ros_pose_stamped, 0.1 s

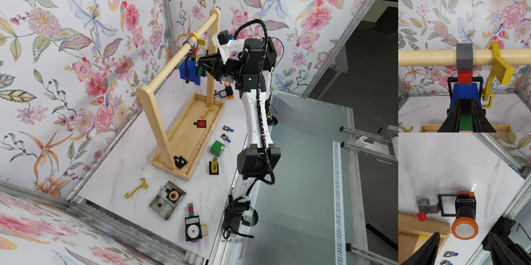R 278 -395 150, -22 -15 -97, -85 -45 26, 69. L 304 -28 506, 100 -2 -2, -2 -100 -1, 17. Camera 92 508 883, 22 -52 -83, -92 -38 -1
right_pose: {position: {x: 0.2779, y: -0.3945, z: 0.1501}, orientation: {x: 0.851, y: -0.509, z: -0.055, w: 0.120}}
right_gripper: {position: 0.0689}
left_pose: {position: {x: 0.3040, y: -0.0275, z: 0.5062}, orientation: {x: 0.714, y: -0.011, z: 0.700, w: 0.005}}
left_gripper: {position: 0.0174}

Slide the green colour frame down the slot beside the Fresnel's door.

right_pose: {position: {x: 0.2777, y: -0.3945, z: 0.1500}, orientation: {x: 0.851, y: -0.509, z: -0.055, w: 0.120}}
right_gripper: {position: 0.0690}
left_pose: {position: {x: 0.3013, y: -0.0260, z: 0.5010}, orientation: {x: 0.714, y: -0.012, z: 0.700, w: 0.006}}
left_gripper: {position: 0.0032}
